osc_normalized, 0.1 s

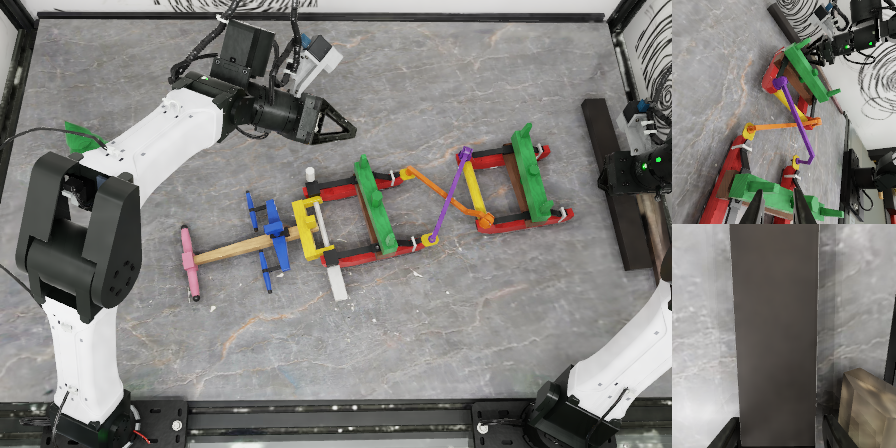R 389 -492 19, 26 1 -97, 4 -100 1, 50. L 414 -26 148, -3 -91 -42, -57 -33 75, 17. Camera -7 5 853, 36 -2 -93, -1 -100 2

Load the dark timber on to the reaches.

[-0.007, 0.002, 0.016, 0.000, 0.005, -0.004, 0.64, 0.000, 0.000, 0.000, 0.000, 0.000, 0.000, 0.62]
